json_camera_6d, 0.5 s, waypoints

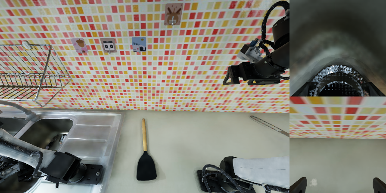R 375 -56 402, 5 31 95, 100 1 -6, 94. L -682 454 588, -32 88 36, -70 -47 54, 77. Camera 565, -3 -73 -68
{"right": {"position": [0.375, -0.056, 0.402], "rotation": [0.029, -0.950, 0.311, 0.998, 0.012, -0.058], "gripper": 0.094}, "left": {"position": [-0.682, 0.454, 0.588], "rotation": [-0.644, 0.077, -0.761, -0.696, -0.472, 0.541], "gripper": 0.077}}

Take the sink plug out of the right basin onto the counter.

{"right": {"position": [0.375, -0.056, 0.402], "rotation": [0.030, -0.950, 0.311, 0.998, 0.012, -0.058], "gripper": 0.094}, "left": {"position": [-0.677, 0.424, 0.563], "rotation": [-0.669, 0.093, -0.738, -0.681, -0.475, 0.557], "gripper": 0.036}}
